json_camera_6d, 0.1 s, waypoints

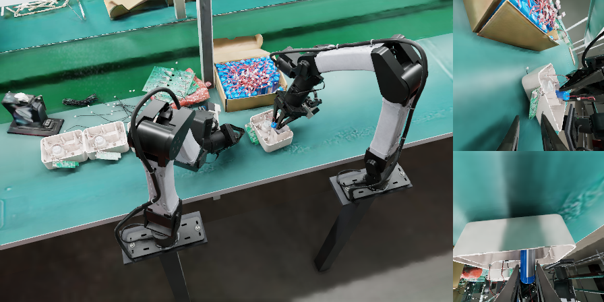R 156 -84 1205, -41 72 57, 39 70 -60, 18. L 36 -54 1205, 68 -25 69, 61 -33 -72, 24. Camera 1004, 0 -57 -82
{"right": {"position": [0.156, -0.084, 1.205], "rotation": [0.823, 0.024, 0.568, 0.393, 0.698, -0.599], "gripper": 0.018}, "left": {"position": [0.036, -0.054, 1.205], "rotation": [-0.406, -0.911, 0.068, 0.613, -0.327, -0.719], "gripper": 0.024}}

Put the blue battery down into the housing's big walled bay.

{"right": {"position": [0.156, -0.084, 1.205], "rotation": [0.820, 0.025, 0.571, 0.391, 0.704, -0.592], "gripper": 0.000}, "left": {"position": [0.041, -0.042, 1.208], "rotation": [-0.391, -0.914, 0.106, 0.608, -0.343, -0.716], "gripper": 0.024}}
